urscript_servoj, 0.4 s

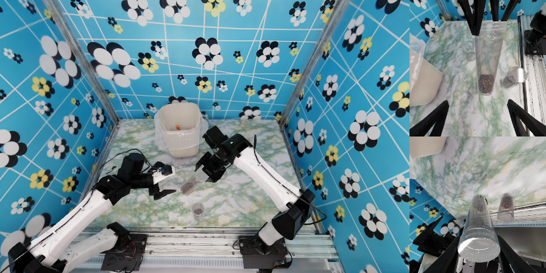R joints 40 91 95 -76 -23 77, 216 -39 247, -3 49 -87, -57 -73 -38, 55. L joints -29 55 47 -34 31 35, 206 92 210, 29 -75 -60, -96 -27 -13, 92. Camera -103 -50 899, 62 0 -78, 1 -100 0
servoj([0.6941, 1.5811, 1.6663, -1.3351, -0.3956, 1.3523]) # right
rq_move(103) # right
servoj([-0.5024, 0.9616, 0.8143, -0.5876, 0.5410, 0.6192]) # left
rq_move(3) # left

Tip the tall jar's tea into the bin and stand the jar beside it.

servoj([0.6942, 1.5945, 1.7023, -1.3108, -0.4381, 1.3745]) # right
rq_move(122) # right
servoj([-0.5019, 0.9505, 0.7936, -0.5782, 0.5586, 0.6284]) # left
rq_move(0) # left
